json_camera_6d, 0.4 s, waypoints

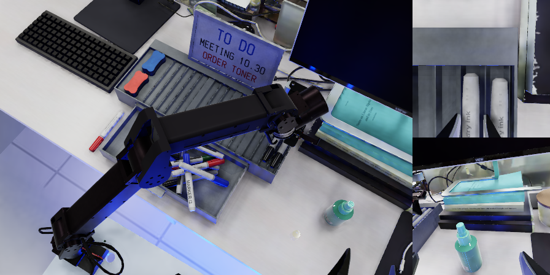R 305 234 667, 30 -82 48, 94 35 2, 88. L 188 -19 887, 22 8 97, 86 46 -23, 20. Camera 867, 0 -43 -90
{"right": {"position": [0.305, 0.234, 0.667], "rotation": [0.187, -0.444, -0.876, 0.936, 0.353, 0.021], "gripper": 0.088}, "left": {"position": [0.188, -0.019, 0.887], "rotation": [0.469, -0.882, -0.033, 0.856, 0.464, -0.227], "gripper": 0.020}}

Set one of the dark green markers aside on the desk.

{"right": {"position": [0.305, 0.234, 0.667], "rotation": [0.187, -0.443, -0.877, 0.936, 0.352, 0.021], "gripper": 0.088}, "left": {"position": [0.148, -0.026, 0.860], "rotation": [0.586, -0.808, -0.068, 0.766, 0.579, -0.279], "gripper": 0.029}}
